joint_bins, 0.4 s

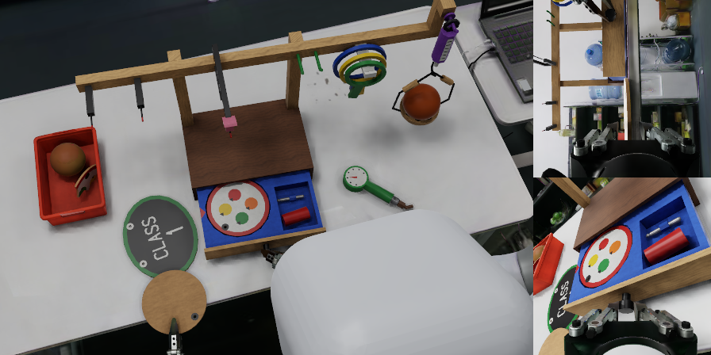R joints -15 38 -74 113 108 31 25, 405 -45 36, 68 44 -58, -5 -77 -64, 21. L joints 79 -55 23 -78 45 27 -64, 320 171 0, 98 -18 4, 4 0 -100, 30. Camera -31 79 1314, 42 -12 -90, -27 -96 0

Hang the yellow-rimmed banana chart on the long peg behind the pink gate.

117 125 133 133 118 130 133 0 133 125 119 128 136 124 132 86
